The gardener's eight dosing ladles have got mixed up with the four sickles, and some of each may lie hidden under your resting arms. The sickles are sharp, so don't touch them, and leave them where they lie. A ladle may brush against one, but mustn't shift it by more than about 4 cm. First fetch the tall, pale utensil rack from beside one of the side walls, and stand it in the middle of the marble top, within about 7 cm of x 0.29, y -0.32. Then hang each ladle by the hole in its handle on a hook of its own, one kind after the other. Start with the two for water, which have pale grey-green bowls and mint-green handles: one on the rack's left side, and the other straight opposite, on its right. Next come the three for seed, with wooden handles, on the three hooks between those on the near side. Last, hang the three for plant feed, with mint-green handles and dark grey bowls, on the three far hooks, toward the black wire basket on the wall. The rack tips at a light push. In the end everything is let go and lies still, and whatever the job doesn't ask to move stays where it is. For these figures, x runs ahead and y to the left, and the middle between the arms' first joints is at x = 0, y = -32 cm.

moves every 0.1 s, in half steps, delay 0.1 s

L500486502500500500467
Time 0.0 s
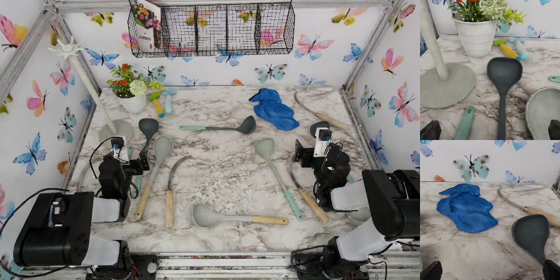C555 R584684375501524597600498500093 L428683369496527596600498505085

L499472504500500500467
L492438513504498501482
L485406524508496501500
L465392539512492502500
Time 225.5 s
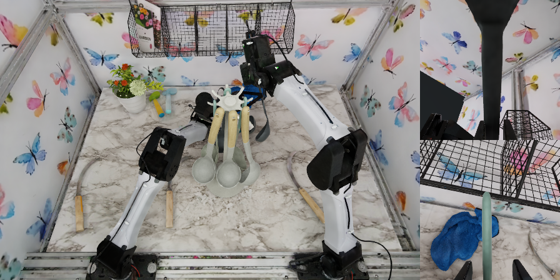C555 R536641420510554584596474505037 L542656402596472507515570570013

R499536508492504499500
R499534506494504499500
R501530504494502499500 L500504502
R501532504494502497500 L500504502
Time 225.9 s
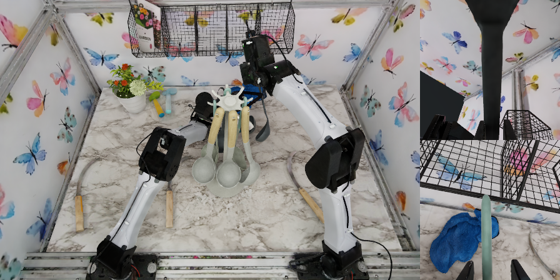C555 R536641421510554583597474505034 L542655402596472507515570570013

R500532502494502497500 L500504502
R500532502494502497495 L500506502
R500528502494502499495 L500506502
R502520500 L500504500
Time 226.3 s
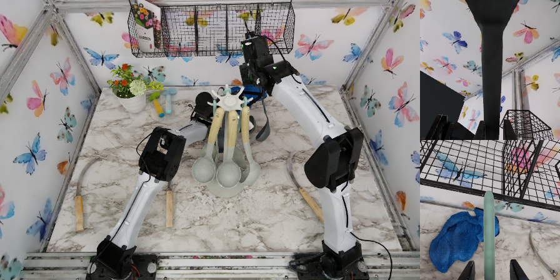C555 R536643421511555583596474505030 L542655402596472507515569570013

R502512498 L500504500
R502506498 L500504500
R502504498 L500506500
R502502500500500498495 L500504500
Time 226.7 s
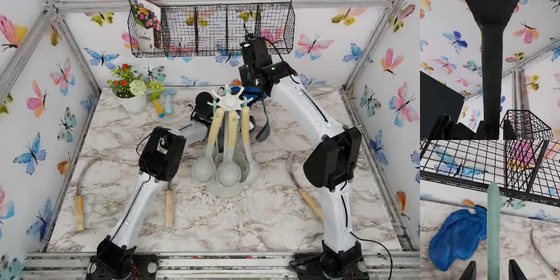C555 R536645421511557582596474505029 L542655402596472507515569570013

R502502500500500500495 L500504500
L500504500
R500496500 L500504500
R500492500 L500504502
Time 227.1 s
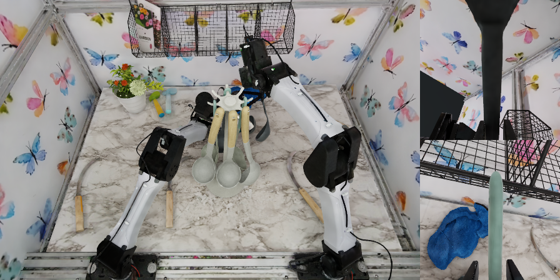C555 R536646421511557581596474505025 L542655402596472507515569570013

R498490500 L500504500
R498490500502500500494 L500504500
R498490500502500500494 L500504500
R500490500 L500504500
R500490500 L500504500
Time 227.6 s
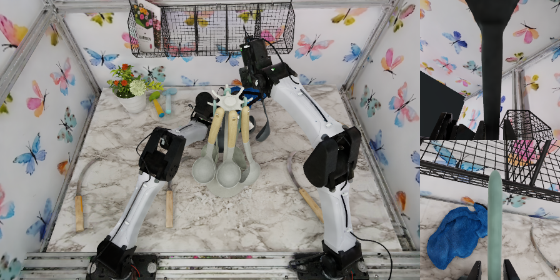C555 R536646421512557581596473505020 L542655402596472507515569570013

R500490500 L500504502
R498492500
R500492500502500502480
R500496500500500500480
R500498500500500500493
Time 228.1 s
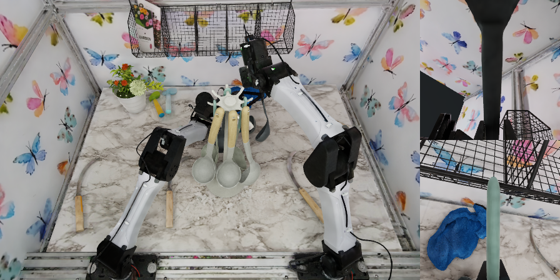C555 R536646421512557581596474505006 L542656402596473507515570570013

R500496500500500500494
R500498500500500500494
R500498500500500500494
hold
hold
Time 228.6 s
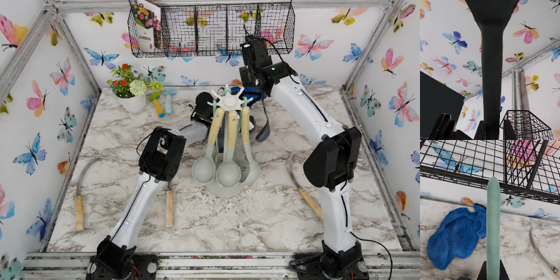C555 R536645421512557581596474505006 L542655402596472507515569570013

hold
hold
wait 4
L500504500498500502518
L500504500498500502518
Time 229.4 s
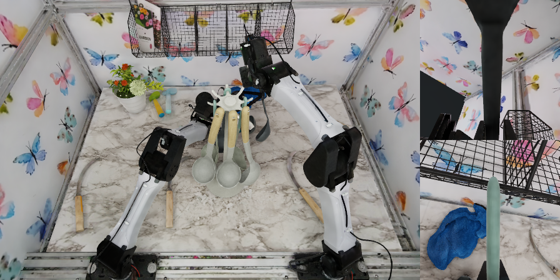C555 R536645421512557581596474505006 L542655402596472507515569571014

L500504500498500502515
hold
hold
L497498496
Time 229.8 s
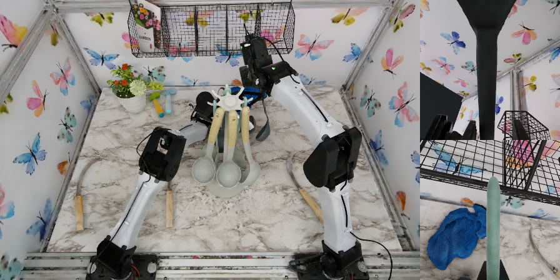C555 R536645421512557581596474505006 L542657402596474508514571569029

L497498496
L499496496
L478496501
L458498504502500498500
L433494513499496496500
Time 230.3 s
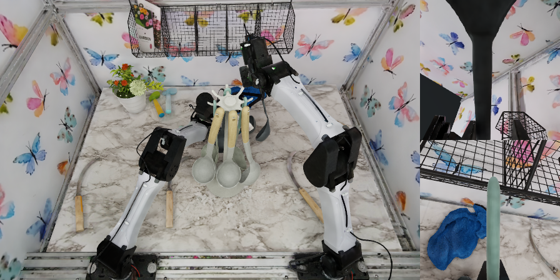C555 R536645421512557581596474505006 L541658402596474508514571569029

L413486528495492497500
L415476528495492497500
R497496496502496502494 L421458531495492495500
R495490493504492501494 L429448530493490493500
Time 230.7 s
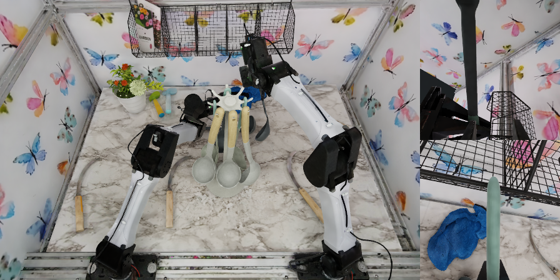C555 R536645421511556582596474505006 L528659408595474516509574567029

R490484487506488503494 L432446533487490492500
R492470485507488505494 L447458527489492493500
R489436479515484508494 L444454536485488492500
R484420474522478511494 L443452542479484493500
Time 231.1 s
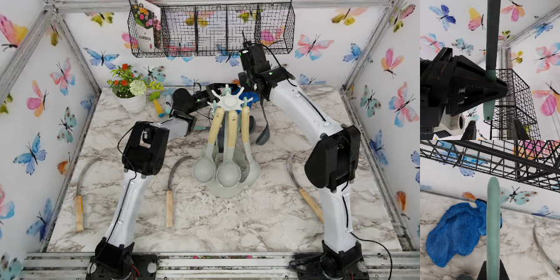C555 R535649421510557581596473508006 L520653412594472522507576565029

R482420468522474511494 L436444549473482492500
R483428476520478511494 L447450541477484491500
R478426475524474513494 L447444538472484490500
R475430467524468513494 L448444533466484488500
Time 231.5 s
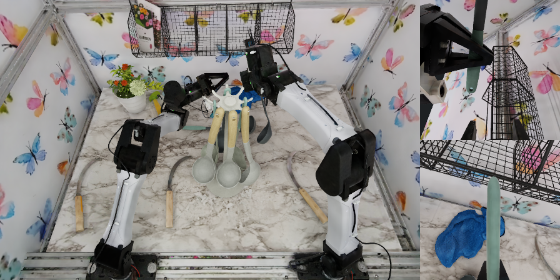C555 R534643417499551586596476516006 L511644418590472533505582557029

R475434461524466511494 L449446529464486487500
R474418457530462514494 L450428517459488483500
R471408451536460515494 L452420504457488482500
R476418457532464514494 L464436499459492483500
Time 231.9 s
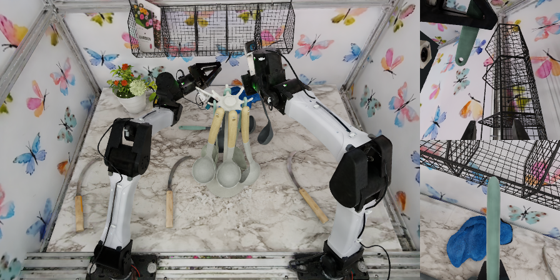C555 R531639410484543589594478527006 L505633419586473543507590544029

R474414455534462516494 L470434486459494481500
R471416453536460515494 L475438477455498478500
R477430453532464512494 L479460479457498482500
R475426449534462514494 L482452468459500479500
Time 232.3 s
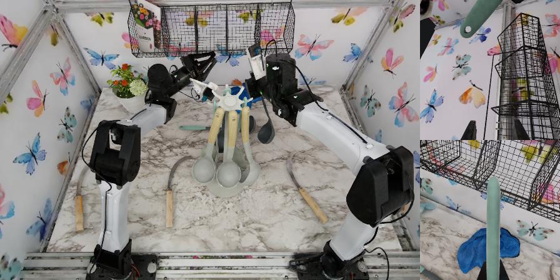C555 R530634405471533590591479537006 L502624415583473549513594530029

R474418443536460513494 L486448457457502478500
R479426446534464512494 L489460463461502479500
R478424438536462513494 L488452457461502477500
R476424431538460513494 L487450451456502476500
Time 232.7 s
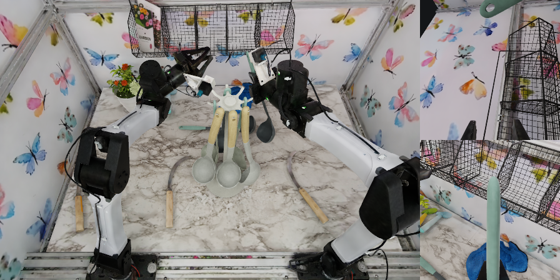C555 R528629400457521588586479547006 L498615409580474554521596516029

R479436436534464512494 L490468459461502479500
R478432430536462511494 L484460456461500477500
R478430424540458513494 L480458454456500474500
R481440432534464510494 L483478466461500479500
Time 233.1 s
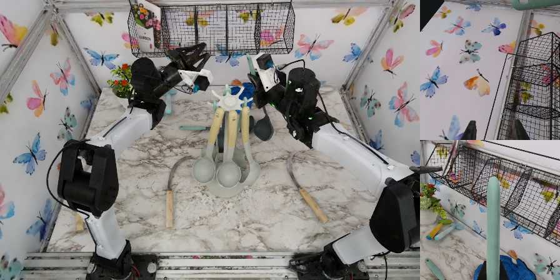C555 R526625392444509582579477556006 L496608400577475558531595500029

R484434427538462511494 L482470458458498475500
R485428421540458511494 L482468454456498474500
R489440431534466510494 L487484465461498477500
R481450422533466508494 L486476457460498475500
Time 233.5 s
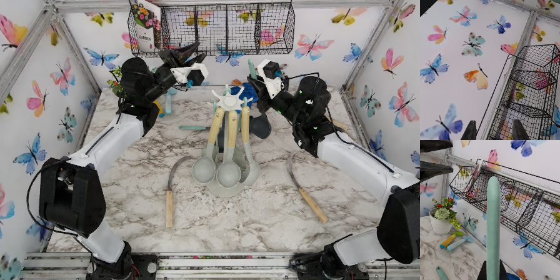C555 R525620384432494573571473565006 L492599391573476564542589485029

R474462411533466508494 L485480452456498472500
R479474422527472504494 L489496463461500477500
R476482429523478503494 L492490453460500475500
R471486431519484504494 L492490445458500473500
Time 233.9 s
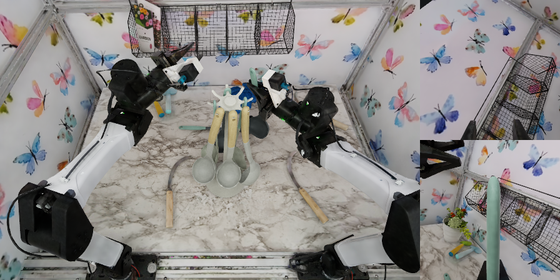C555 R523619378426487566566469568006 L490595384570477567551582474029

R474492439514486502494 L498502458463502477500
R482488456512490502494 L499500448462502475500
R494480473512494502494 L498504442458502473500
R499478476510494501494 L502514455461502479500
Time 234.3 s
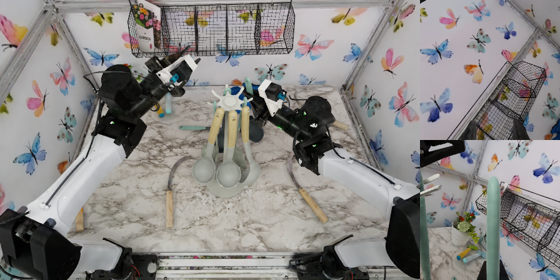C555 R520620373423485562563467570006 L490593373568481570560570461029

R497484478508494501494 L501512445461502477500
R497488478506494499494 L498516442458502475500
R497486478506494499494 L501526451461502481500
R497488480506496499494 L501528445459502479500
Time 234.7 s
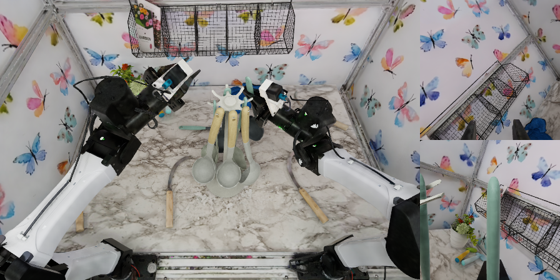C555 R520619372423483562563466570006 L489592361568485572566555449029

R496492484 L500534441457502480500
R497500492 L502540453459502483500
R498506498 L503544449457502484500
R500504502 L503550449453500482500
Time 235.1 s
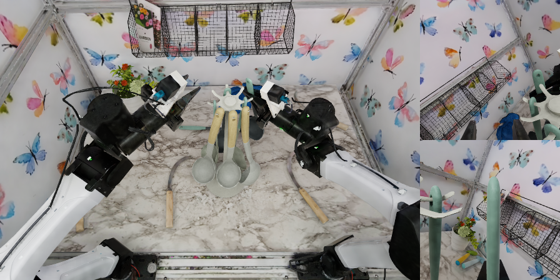C555 R519618370422482560562464570006 L489595350568491573569540440029

L507552459458500486500
L510558456458500488500
L513560460456498488500
L514560466460498489500
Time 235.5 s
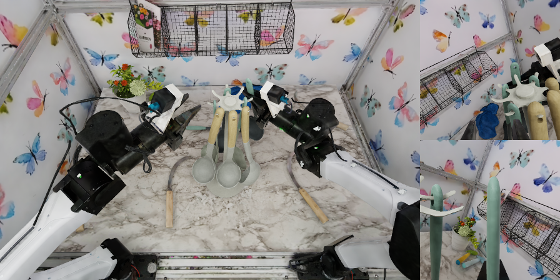C555 R519618370422482560562464570006 L490601342569499572570526434029

L514554470462498491500
L511548480469498492500
L514544482471498492500
L516538484475498493500
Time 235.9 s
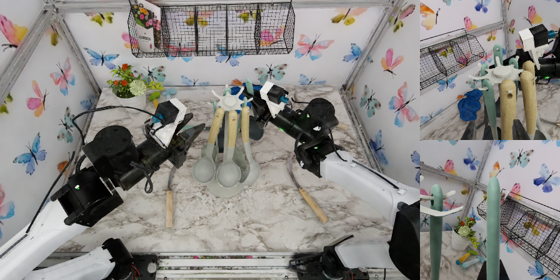C555 R519618370422482560562464570006 L492609336570509571570512430029

L511526490483498494500
L509518495487498494500
L510516497489498495500
L513516494489500495500
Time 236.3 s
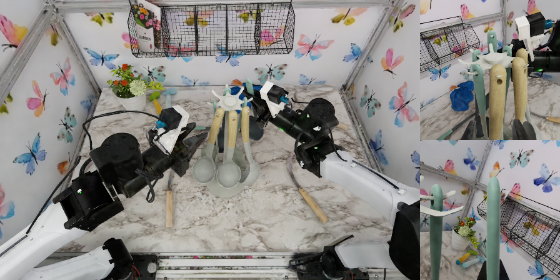C555 R519618370422482560562464570006 L493612334569512572571508430029

L515516492489502495500
L513518492487502496500
L513516492489500495500
L511510494492500497500
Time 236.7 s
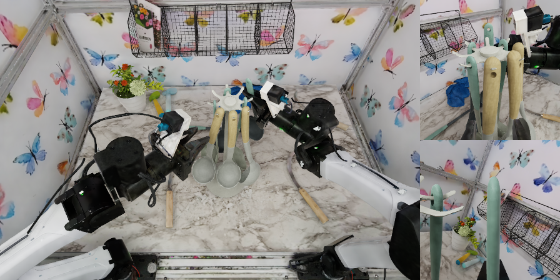C555 R519618370422482560562464570006 L494614332569514571571504430029

L510506497494500497500
L508504501
L508500501
L508500501
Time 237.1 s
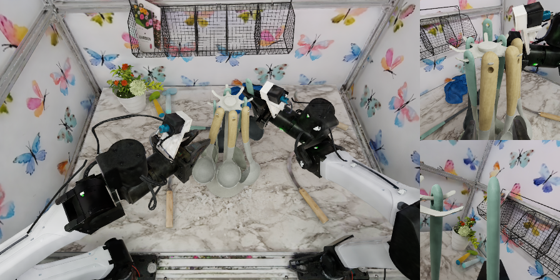C555 R519618370422482560562464570006 L494615332569515571572503430029

L508500501
L508500501
L508500501
L508498501
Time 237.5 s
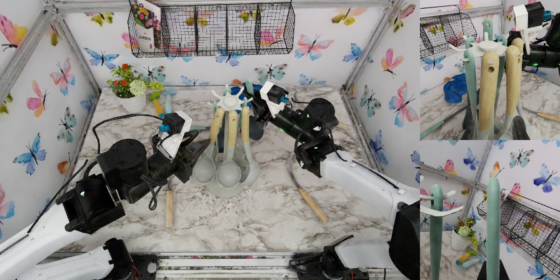C555 R519618370422482560562464570006 L495615332569516571572501430029

L506496499
L504492499
L502492500
L500492500
L500492500
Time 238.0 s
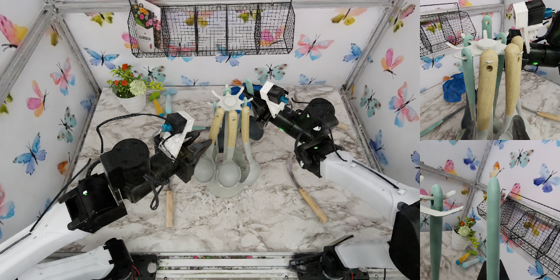C555 R519618370422482560562464570006 L495615332569516571572501430029

L500494500
L500496500
hold
hold
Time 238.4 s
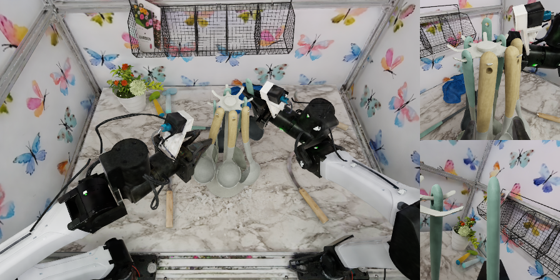C555 R519619370422483560562465570006 L495615332569516570571501430029

hold
R496506501498498500494
R492510501
R492510501496498499494
R492508497
R491502491
R488500489502496500494
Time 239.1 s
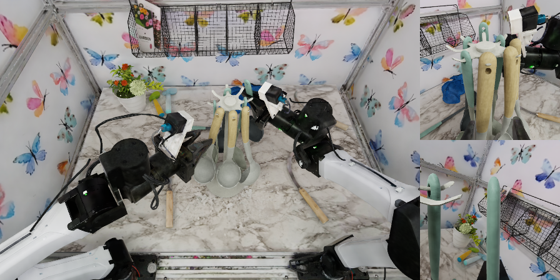C555 R518620371422484560561465571006 L495615332569516570571501430029

R488502487
R492502489
R495502491
R495502493
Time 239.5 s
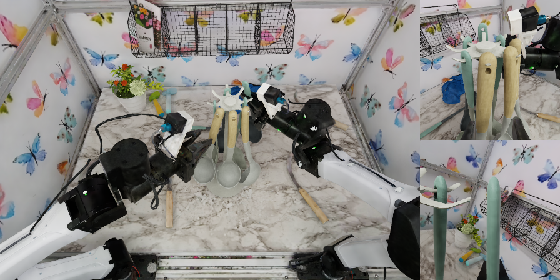C555 R518620370421484559561465571006 L495615332569516570571501430029

R495502493
R497502492
R495502493
R497500492
R499498494
R501496496
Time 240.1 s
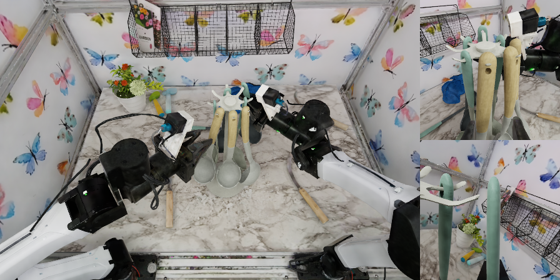C555 R517621369421485559560465572006 L495615332569516570571501430029

R502496498
R502494498
R502494498
R502496498
